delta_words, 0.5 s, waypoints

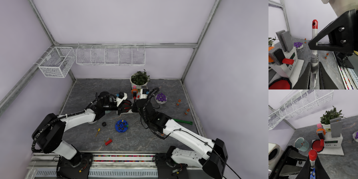R 13 611 422, -34 38 86, 89 42 17, 11. L -19 657 410, 98 17 12, 14 -13 -98, 18. Camera 886, 0 77 64, 100 0 0

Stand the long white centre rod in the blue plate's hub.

R right 2 down 1 tipaway 0 close 11 L near 1 tipaway 0 open 15
